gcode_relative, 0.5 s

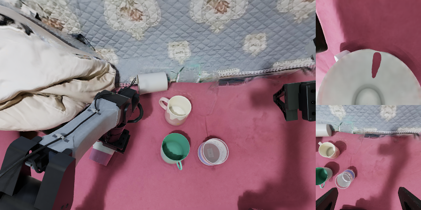R 277 -296 362, 50 -1 -86, 6 -100 5, 91. L 271 176 65, -13 36 -92, -37 -88 -29, 74. Camera 109 12 744, 40 -3 -92, -6 -100 0

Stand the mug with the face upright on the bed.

T1 G91 G1 X0.0 Y0.0 Z0.0 A0.0 B0.0 C0.0 S91.9
T2 G91 G1 X-2.7 Y-10.7 Z46.2 A-1.0 B-3.9 C0.2 S68.3
